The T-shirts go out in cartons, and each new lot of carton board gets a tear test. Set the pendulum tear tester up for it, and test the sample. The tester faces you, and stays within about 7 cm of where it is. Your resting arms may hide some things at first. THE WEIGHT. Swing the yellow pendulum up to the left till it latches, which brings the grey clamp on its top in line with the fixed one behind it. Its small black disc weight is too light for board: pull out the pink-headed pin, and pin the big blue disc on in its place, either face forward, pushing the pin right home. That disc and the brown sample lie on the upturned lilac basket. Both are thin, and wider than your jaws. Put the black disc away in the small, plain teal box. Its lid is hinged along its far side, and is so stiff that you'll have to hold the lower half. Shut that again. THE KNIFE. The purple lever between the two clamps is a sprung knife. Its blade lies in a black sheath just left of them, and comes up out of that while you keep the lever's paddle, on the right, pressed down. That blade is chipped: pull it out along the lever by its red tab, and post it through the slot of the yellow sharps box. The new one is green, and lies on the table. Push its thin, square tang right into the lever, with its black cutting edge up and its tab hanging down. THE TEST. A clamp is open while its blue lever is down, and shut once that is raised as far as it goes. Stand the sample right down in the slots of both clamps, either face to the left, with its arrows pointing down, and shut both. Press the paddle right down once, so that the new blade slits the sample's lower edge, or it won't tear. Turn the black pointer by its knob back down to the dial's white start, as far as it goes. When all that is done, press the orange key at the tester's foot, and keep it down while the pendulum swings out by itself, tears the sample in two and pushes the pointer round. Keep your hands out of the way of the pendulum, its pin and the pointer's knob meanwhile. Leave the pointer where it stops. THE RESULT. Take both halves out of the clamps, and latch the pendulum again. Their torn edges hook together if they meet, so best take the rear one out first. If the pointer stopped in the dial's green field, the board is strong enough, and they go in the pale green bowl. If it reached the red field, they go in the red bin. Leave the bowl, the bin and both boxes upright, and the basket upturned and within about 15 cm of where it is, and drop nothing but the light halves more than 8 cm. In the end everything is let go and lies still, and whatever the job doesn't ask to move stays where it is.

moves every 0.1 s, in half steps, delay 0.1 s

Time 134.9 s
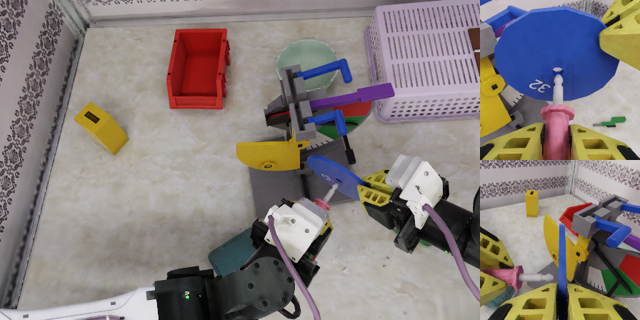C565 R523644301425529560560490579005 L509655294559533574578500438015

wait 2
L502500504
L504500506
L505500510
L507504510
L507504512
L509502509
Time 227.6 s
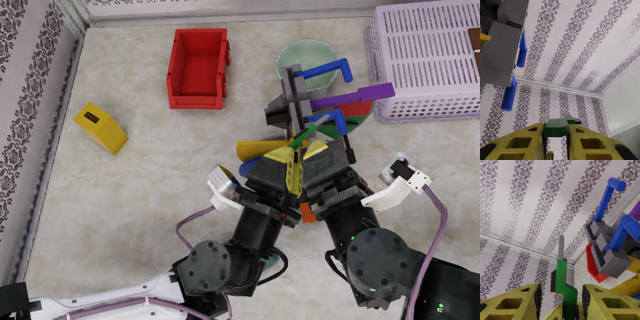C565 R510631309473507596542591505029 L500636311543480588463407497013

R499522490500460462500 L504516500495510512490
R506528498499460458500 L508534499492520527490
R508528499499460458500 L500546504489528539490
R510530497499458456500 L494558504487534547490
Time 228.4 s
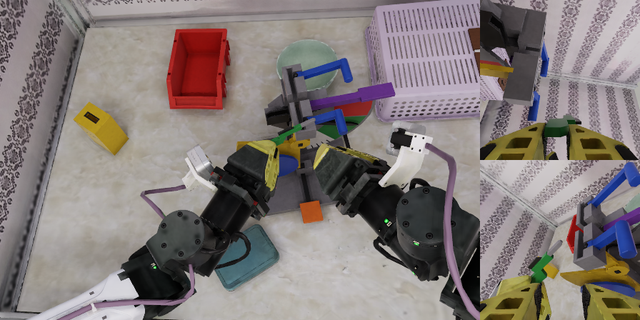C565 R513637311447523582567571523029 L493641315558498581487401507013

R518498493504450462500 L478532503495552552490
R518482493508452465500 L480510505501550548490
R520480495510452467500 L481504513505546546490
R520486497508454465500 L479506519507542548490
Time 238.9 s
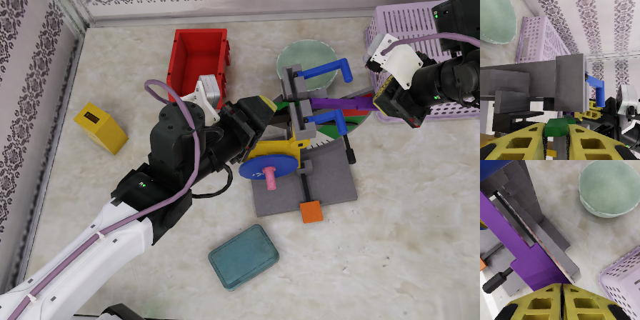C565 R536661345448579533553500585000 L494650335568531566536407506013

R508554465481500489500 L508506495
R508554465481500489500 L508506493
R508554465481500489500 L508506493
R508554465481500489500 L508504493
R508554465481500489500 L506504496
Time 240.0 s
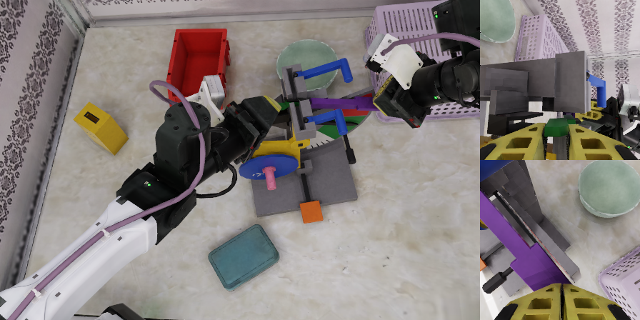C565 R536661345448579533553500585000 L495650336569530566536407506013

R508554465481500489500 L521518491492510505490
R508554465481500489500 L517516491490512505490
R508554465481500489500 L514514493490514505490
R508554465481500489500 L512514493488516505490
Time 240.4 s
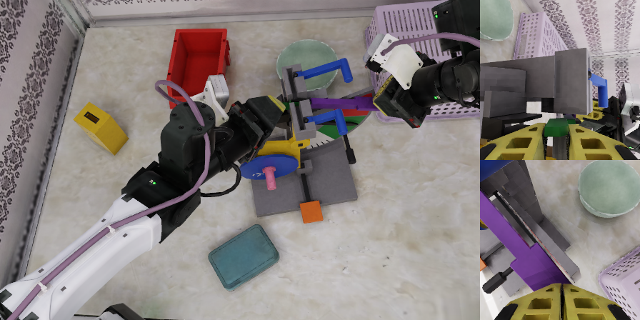C565 R536661345448579533553500585000 L497651336569530565535407505013

R508554465481500489500 L512512495488520503490
R508554465481500489500 L512514495488520503490
R508554465481500489500 L512514495488522505490
R508554465481500489500 L513514491490514505490
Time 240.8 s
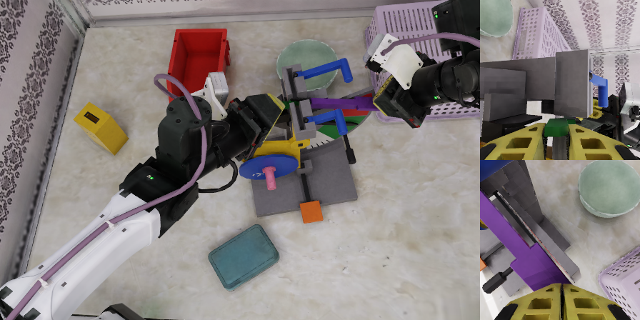C565 R536661345448579533553500585000 L497651337572531562535406506013

R508554465481500489500 L513512489492510507490
R508554465481498489500 L513514487496504506490
R508554465481500489500 L513514485496500506490
R508554465481500489500 L513514487496500506490
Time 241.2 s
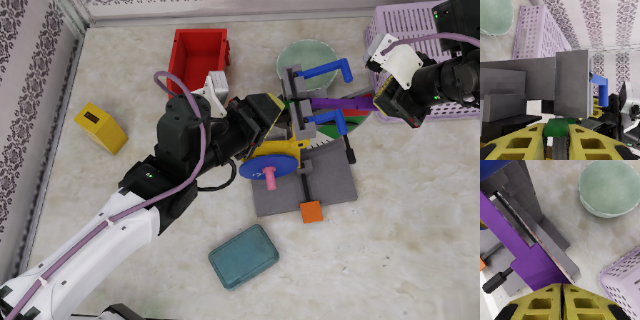C565 R536661345448579533553500585000 L497651337572532562535407506013

R508554465481500489500 L513514487496502504490
R508554465481500489500 L513516487496504504490
R508554465481500489500 L513516487496506504490
R508554465481500489500 L513516489496506502490
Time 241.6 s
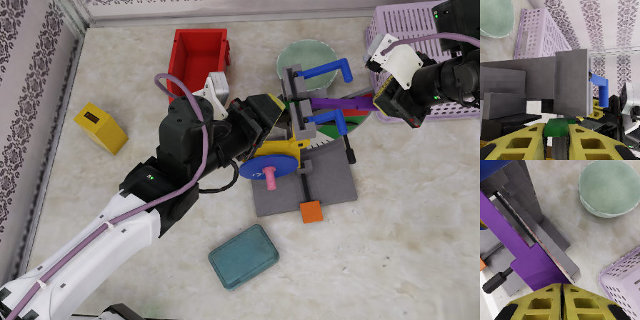C565 R536661345448579533553500585000 L497651336571532563536407507013

R508554465481500489500 L513516487494506502490
R508554465481500489500 L513514487496506502490
R508554465481500489500 L513516489496506502490
R508554465481500489500 L510508493498504502490
R508554465481498489500 L508502497500502500490
R508554465481500489500 L504502500
R508554465481500489500 L500502502
R508554465481500489500
R508554465481500489500
R508554465481498489500 L502502502500502500514
R508554465481500489500 L502502502500502500514
R508554465481500489500 L502502502500502500512
R508554465481498489500 L498508500
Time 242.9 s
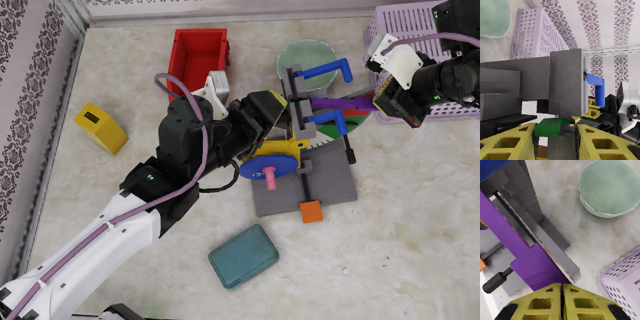C565 R536661345448579533553500585000 L497650336571530563535407505025

R508554465481500489500 L498510500
R508554465481500489500 L498510500
R508554465481500489500 L491512487494496504500
R508554465481500489500 L482518471490494505500
R508554465481500489500 L473516452488496507500
R508554465481498489500 L466512432487498509500
R508554465481500489500 L458480435494498504500
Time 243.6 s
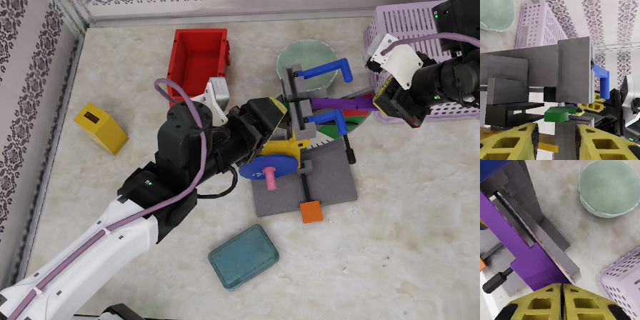C565 R536661345448579533553500585000 L496652332572533561537407508025

R508554465481500489500 L454444443504498498500
R508554465481500489500 L461438458510496495500
R508536461481498491500 L472458474508496495500
R507518459482496493500 L483480487
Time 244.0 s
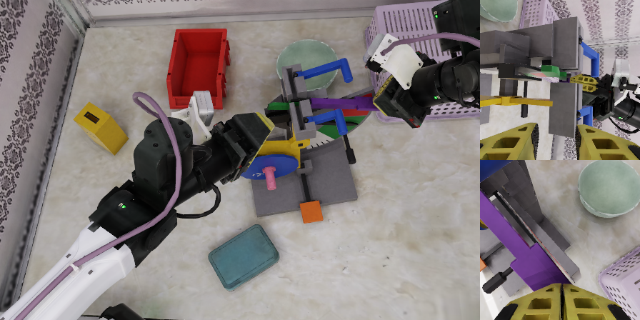C565 R536661345448579533553500585000 L492646324572533561536407507025

R508498463486496495500 L486492495
R506476472490496497500 L488490495
R503462478494496498500 L490488495
R501458482 L490488495
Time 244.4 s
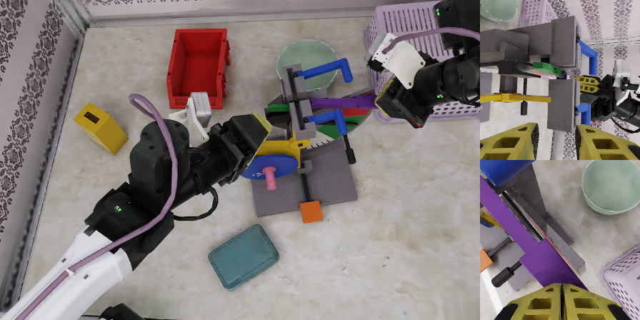C565 R536658343448580531553502585000 L491646324572533561537407507025

R503476482494496498500 L490488495
R501488484494496496500 L492488497
R501498486492498495500 L494492500
R501496490494498494500 L496498502
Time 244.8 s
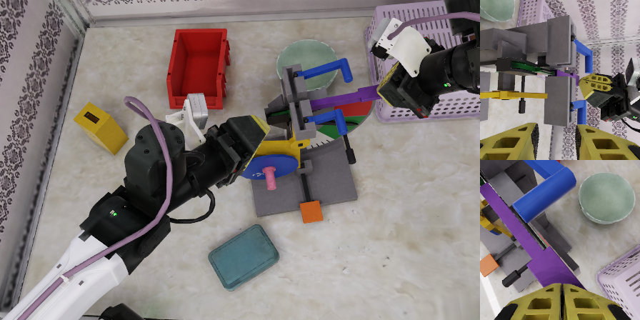C565 R536651343447578532553501585000 L490644323572531561536407506025

R499492492498498496500 L496502504
R499492492 L498502502
R499494492498498496500 L498500502
R498492494500498496500
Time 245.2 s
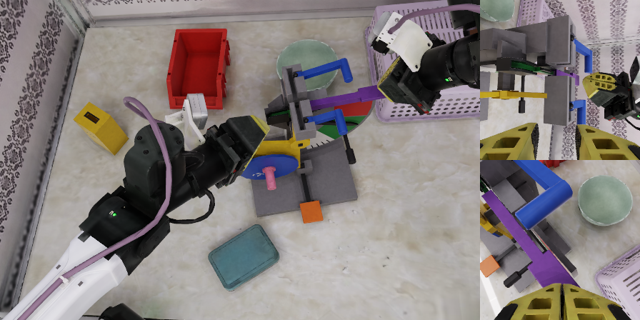C565 R536649344447578533553501585000 L490644323572532561536407506025

R497496492
R497502492498498494500
R499506490496498494500
R501510490496498494500
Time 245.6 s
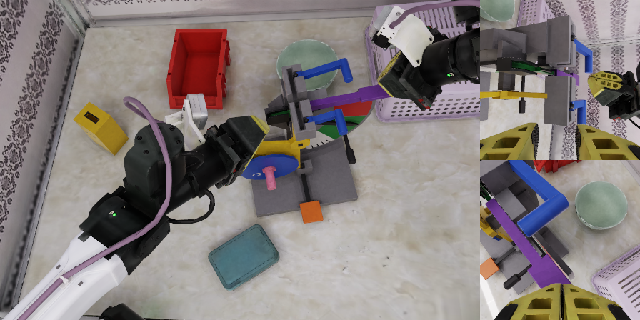C565 R535647344446577534553499585000 L490644323572532561536407506025

R501510490496500494500
R499510490496498494500
R501508492498500494500
R504508496
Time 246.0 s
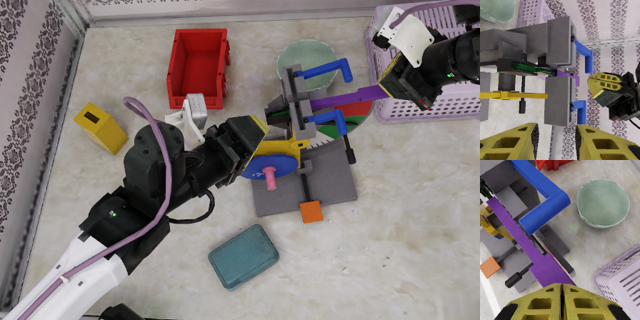C565 R536647344447578533553500585000 L490644323572532562536407506025

R502504498
R500504498
hold
hold
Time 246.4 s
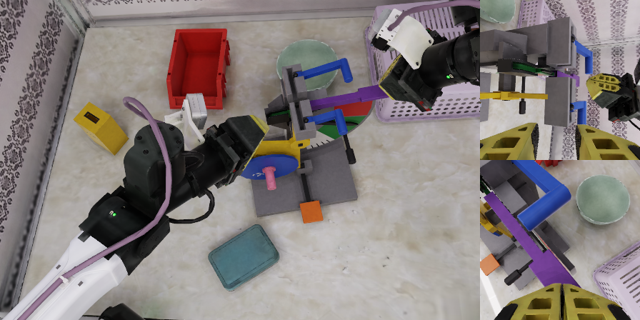C565 R536648344449579533553500585000 L490644323572532562536407506025

hold
hold
R510496501492514507517 L496496502513502509500
R520490505487528511517 L492492503527506518500
R535484508483542515535 L488490501540508525500
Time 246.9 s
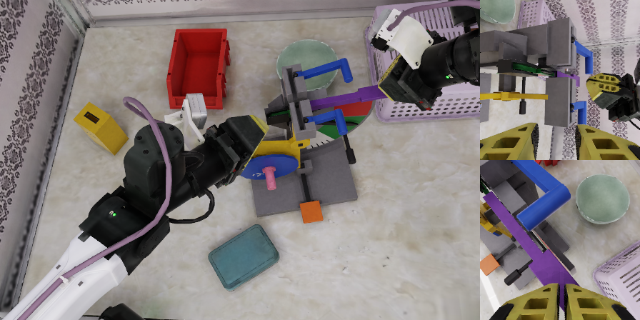C565 R536648344449579533555501584010 L490644323572532562537407505025

R543478511481550517523 L486488499546512529500
R553472515483552517538 L486486497550512531500
R553466515487550515527 L486480499554514531500
R549462519493548516540 L488478497556516530500
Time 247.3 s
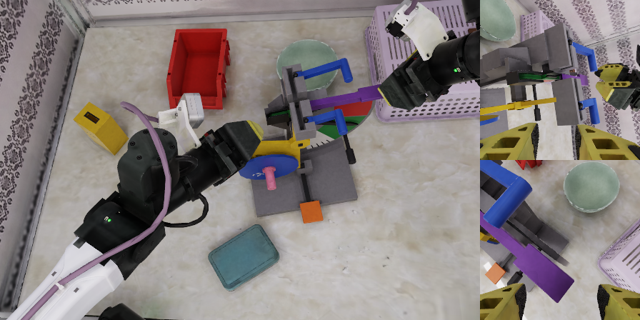C565 R541648345451580535570512570057 L487645323570531564549414488025

R546458525499548516529 L488476497558516530500
R550462527499550518516 L490474495560518530500
R554464531501554518500 L490474493560518530500
R558470530503556520500 L491474491560520530500
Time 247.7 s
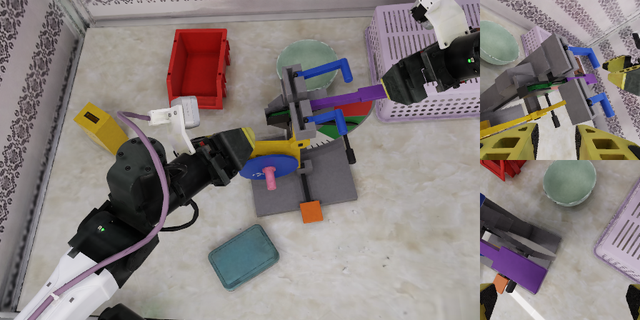C565 R548648348455580539583521552092 L483645323569527568560427467026

R560478528503558520500 L495474488558522528500
R560488526501558520500 L495474486558522528500
R560492530501558520500 L497474486558522528500
R560498532501558518500 L497472484558524530500
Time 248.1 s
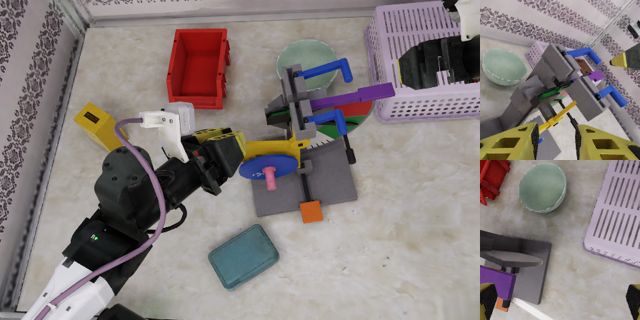C565 R556649350460579546591530528092 L480644322568521570568446450026

R562500530499558518500 L497472484560524530500
R562502528501558518500 L497474482560524530500
R564502526501558518500 L499478480558524530500
R564506524499558518500 L499476480558524530500
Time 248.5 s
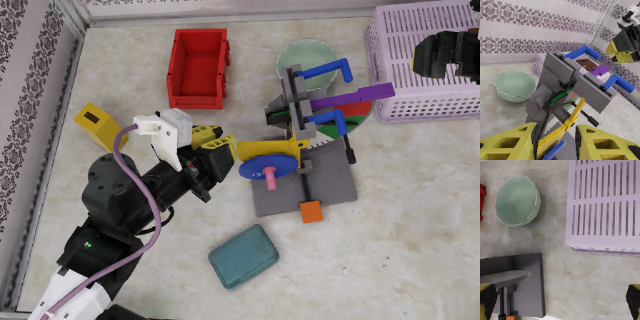C565 R563655353467580550593537502092 L476643322570516570571470436026

R564504526501558518500 L499476480558524530500
R564506526501558516500 L493484488543516521500
R564512524499558516500 L490494495527510512500
R564514526497558516500 L496494494516508507500
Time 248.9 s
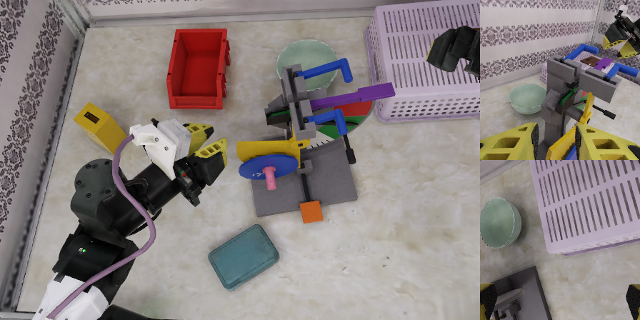C565 R571660355474581552587543476092 L473643321571512569570493429026

R566520526497558516500 L503492492512508503500
R566530526493558516500 L511488489512510501500
R566542526491558517500 L511488489510510501500
R566548526489558517500 L511488491510510501500
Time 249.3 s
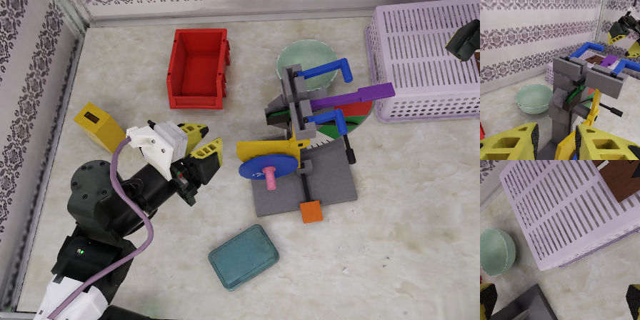C565 R579662356481582554574548453092 L472643322570511570571496430026

R566550524489558517500 L511488491508510499500
R566548522487560517500 L509490491508508499500
R567548520487560515500 L508494493504506500500
R567546518487560515500 L504498496
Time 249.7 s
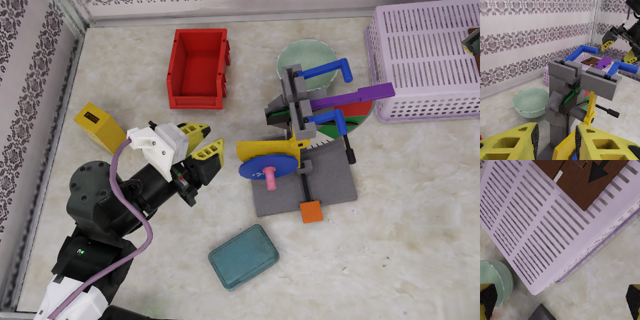C565 R586670358488586550556548432092 L473642321573509568569498427026

R567538518489558515500
R568532522491558513500
R566526524491558513500
R551514519495544508500
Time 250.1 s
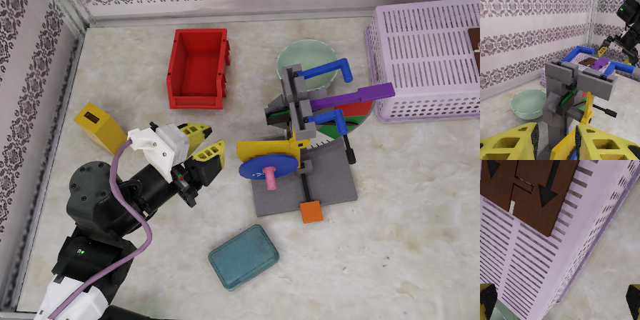C565 R593678359493589545533544417092 L473642321574509567567499426026

R547514511493542509500
R545516507493538509500
R547516509492538507500
R540516503492532505500
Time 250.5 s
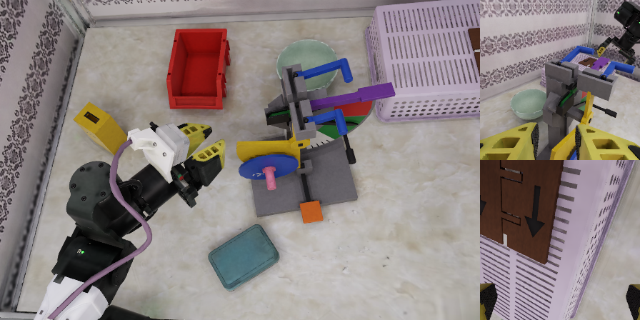C565 R598681361496590543516543411092 L473642321574509567567499426026

R536512504494524502500
R533508508496518502500
R533506512498514500500
R533508512498514500500
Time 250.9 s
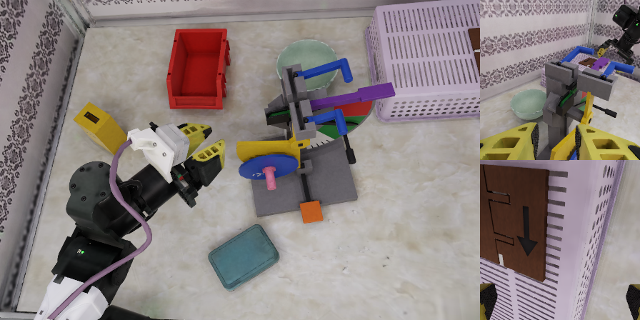C565 R601683362497591541507541409092 L473642321574509567567499426026

R533510510498512500500
R531508510498512500500
R526506506498510500500
R522502503498510500500
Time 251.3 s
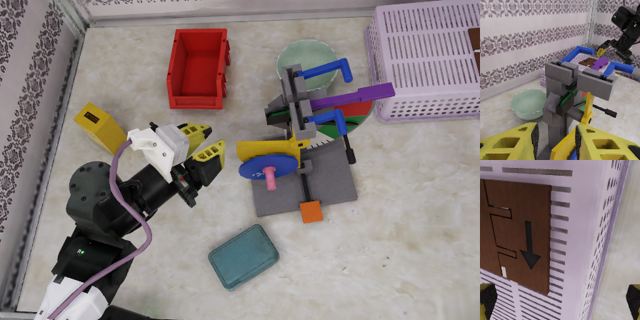C565 R603685364498591540505540409092 L473642321574509567567499426026

R520500501498508498500
R518500501498508498500
R520500501498508498500
R518502499498506498500
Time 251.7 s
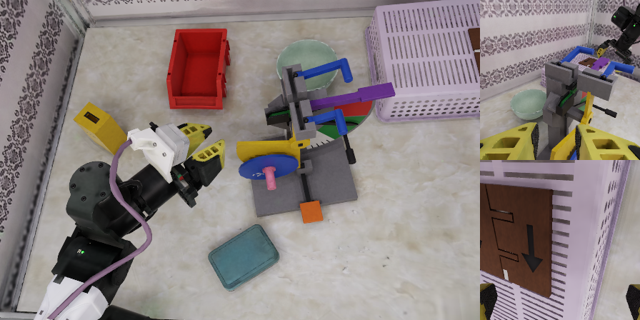C565 R603684364498592540503540409092 L473642321574509567567499426026

R514504497
R506502498
hold
hold
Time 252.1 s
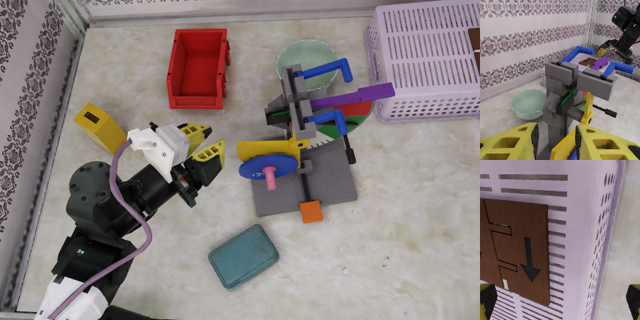C565 R605685364500592539501539408092 L473642321574509567567499426026

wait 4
R501512518504500500500
R504524536508500499500
R505536540508500499500
R503538542506502500500
R500528538508500499500
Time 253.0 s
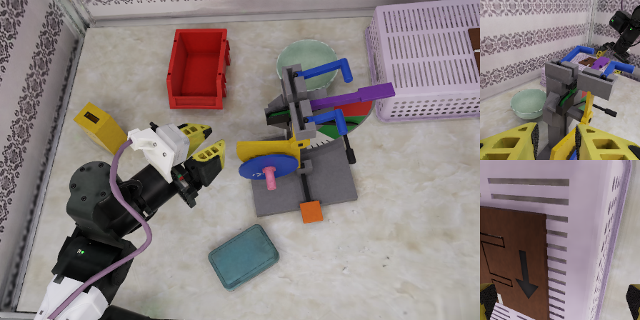C565 R606690366500592538501538408092 L473642320574509567567498426026

R500518536510500497500
R499518514504498498500
R496524494494498500500
R495524490494498500500
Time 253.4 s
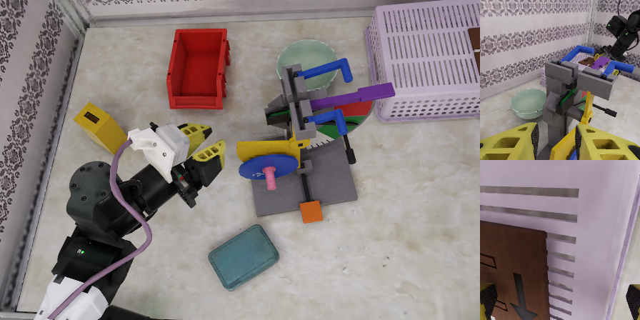C565 R607694368500592538500538408092 L473642320574509567567498426026

R495522490494498500500
R495522490494498500500
R495522490494498500500
R497514508510498499492
R498504526526498500492
R498500524538496500486
R495494514540496501491
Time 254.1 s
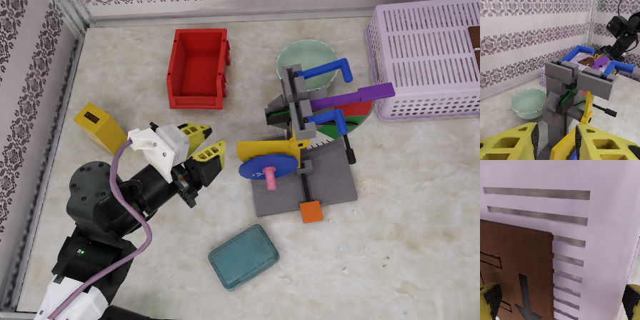C565 R607694371501589545501545411083 L473642320574509567567498426026

R490492505540496503486
R490492501538496504490
R490490495538496506487
R491488493536496506491
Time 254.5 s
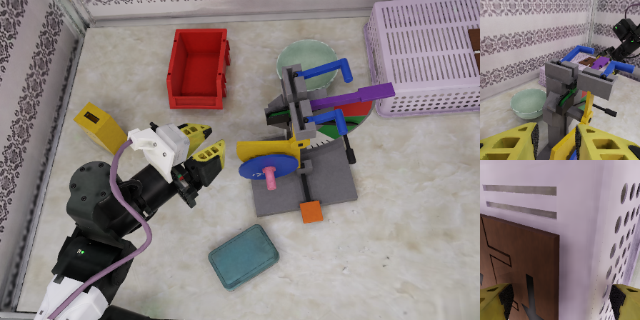C565 R607694370503581559502559419067 L473642320574509567567498426026

R491486489536496506487
R491484487536496506490
R491482483536496504485
R491482481534496504489
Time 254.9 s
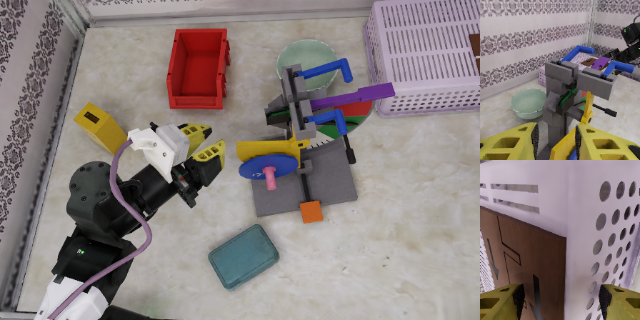C565 R607694369502570571502571430051 L473642320574509567567498426026

R491478479534496504483
R491478479534496504488
R490488473520496505493
R490500473508496505500
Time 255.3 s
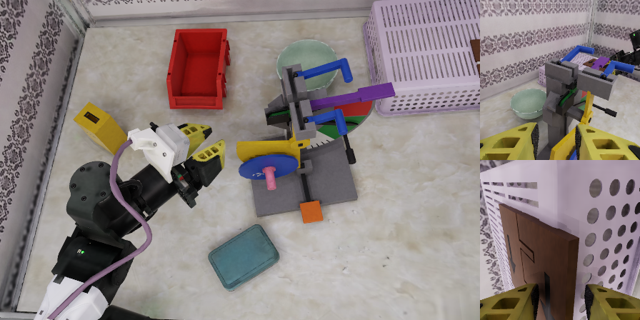C565 R607693367502558581502581442033 L473642320574509567567498426026

R492506472498496506500
R492510468494498504500
R492516466492498505500
R492520462490498505500
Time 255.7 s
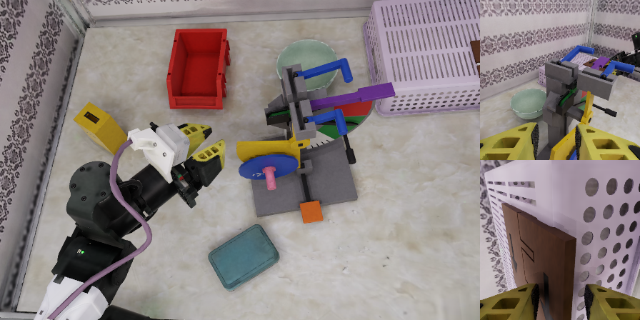C565 R606693366502556583501583444032 L473642320574509567567498426026

R491524460488498505500
R491528458486498505500
R491528460488498507500
R491526460488498507500
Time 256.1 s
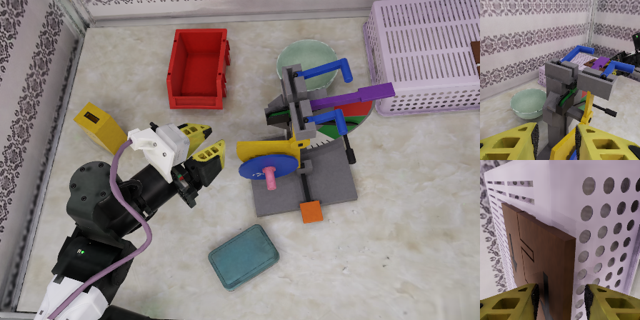C565 R606693366502556583501583444032 L473642320574509567567498426026

R491526460488498507500
R492526462486498505500
R492528462486498505500
R492526462488498507500
